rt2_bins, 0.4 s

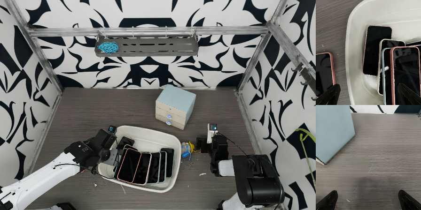R 371 -299 50, 85 1 -53, 1 -100 0, 91. L 257 164 129, 46 -5 -88, -28 -96 -9, 90. Camera -95 -42 910, 62 -1 -78, -1 -100 0

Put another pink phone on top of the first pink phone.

0 128 128 128 128 128 128 0 118 92 126 132 126 127 1
